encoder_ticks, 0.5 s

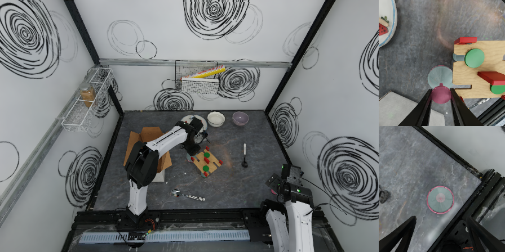R joints -20 27 32 -69 14 28, 106 -385 113, 32 -39 -86, -77 -64 0, 90. L joints -38 111 92 -59 3 15, 320 39 107, 12 -18 -98, -80 -60 1, 34. Camera -138 82 884, 64 -3 -77, -2 -100 2
1822,2355,2407,1268,2211,2367,90,1618,3316,3096,1377,2084,2219,34

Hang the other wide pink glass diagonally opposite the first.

1822,2355,2407,1268,2211,2367,91,1611,3312,3090,1373,2080,2211,23
